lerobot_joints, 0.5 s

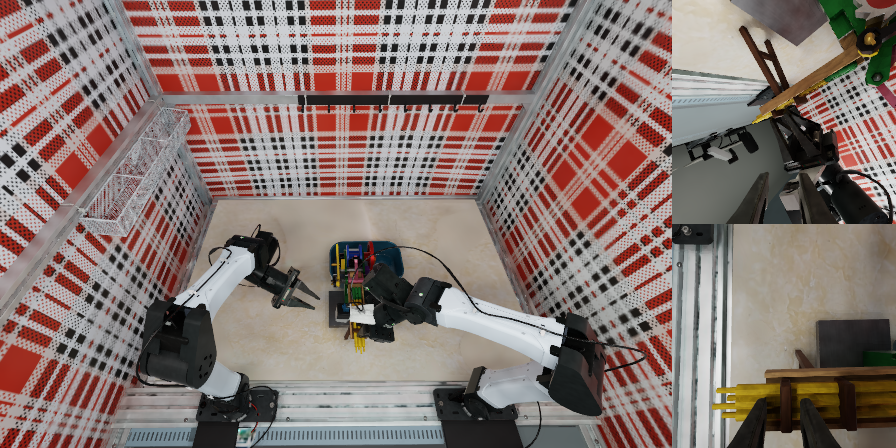R joints 55 79 59 -44 -16 -32, 148 -12 145, -1 51 -86, 100 1 -1, 23. L joints -12 88 66 -76 59 -51, 200 111 196, -26 -82 -51, 76 -51 42, 21. Camera -125 52 895, 64 0 -77, -1 -100 0
{"right_j1.pos": 55.2, "right_j2.pos": 78.7, "right_j3.pos": 59.1, "right_j4.pos": -44.4, "right_j5.pos": -15.7, "right_j6.pos": -31.6, "right_grip.pos": 25, "left_j1.pos": -12.0, "left_j2.pos": 87.7, "left_j3.pos": 65.5, "left_j4.pos": -75.7, "left_j5.pos": 59.0, "left_j6.pos": -51.2, "left_grip.pos": 24}

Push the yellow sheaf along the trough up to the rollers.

{"right_j1.pos": 55.2, "right_j2.pos": 78.7, "right_j3.pos": 58.7, "right_j4.pos": -44.2, "right_j5.pos": -15.0, "right_j6.pos": -31.6, "right_grip.pos": 20, "left_j1.pos": -12.0, "left_j2.pos": 87.7, "left_j3.pos": 65.5, "left_j4.pos": -75.7, "left_j5.pos": 59.0, "left_j6.pos": -51.2, "left_grip.pos": 23}
